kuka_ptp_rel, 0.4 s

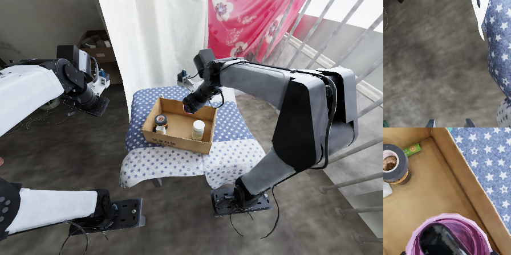R joints 18 92 71 -44 -11 -22, 356 -84 162, 35 31 -88, 67 -75 1, 65. L joints 1 79 66 -50 -15 24, 329 281 192, 43 28 -86, -23 -89 -40, 27. Camera -65 -17 580, 59 -10 -80, -11 -99 4

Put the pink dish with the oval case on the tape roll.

R: PTP_REL {A1 6.14, A2 7.36, A3 5.71, A4 0.87, A5 -1.42, A6 -3.34}
R: GRIP(51.5)
